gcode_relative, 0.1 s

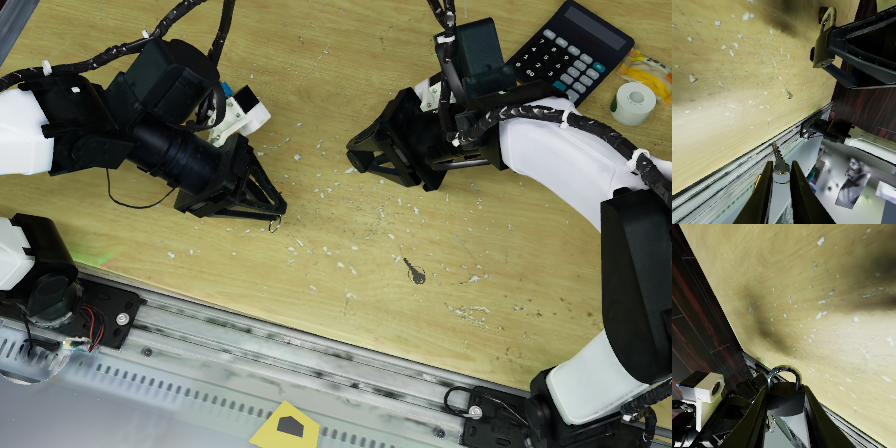R 242 -19 111, 1 73 -68, -26 -66 -71, 32. L 136 63 126, 5 -75 -66, 6 -66 75, 14. Camera -207 -111 854, 42 12 -90, 27 -96 0

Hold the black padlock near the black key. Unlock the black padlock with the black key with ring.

T1 G91 G1 X-2.5 Y-1.6 Z-0.7 A5.2 B0.2 C0.0 S0.0
T2 G91 G1 X7.5 Y-7.1 Z6.0 A-5.8 B-0.5 C-0.6 S0.0
